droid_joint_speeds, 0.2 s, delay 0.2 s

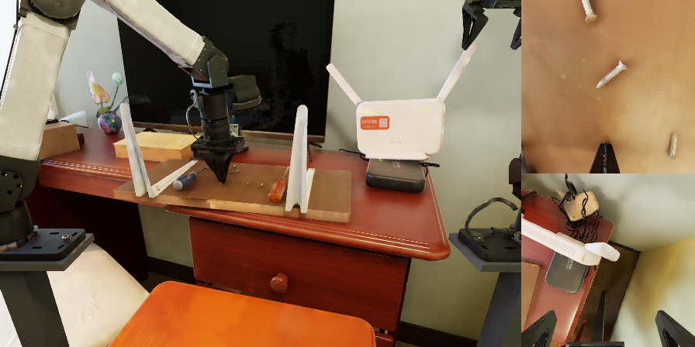R joints -12 78 97 -84 -5 -11, 278 -447 310, 45 0 -89, -1 -100 0, 95. L joints -52 114 78 -48 -4 -38, 248 105 34, 12 -3 -99, -25 -97 0, 2. Camera -408 1 289, 94 2 -35, 2 -100 -1

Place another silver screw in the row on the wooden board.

[0.00, 0.00, 0.00, 0.00, 0.00, 0.00, 0.00, 0.00, -0.02, -0.03, 0.04, 0.02, -0.01, 1.00]
